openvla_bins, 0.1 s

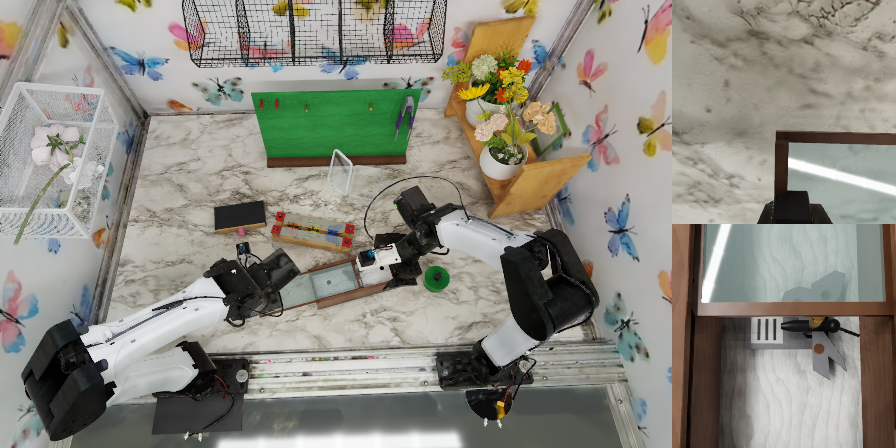R 108 110 919, -49 51 71, -27 -86 44, 84. L -168 167 851, -7 23 97, 96 -25 13, 16. Camera 901, 0 -45 -89

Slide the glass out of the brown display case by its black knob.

128 128 128 128 128 128 202 117 131 127 128 128 128 10
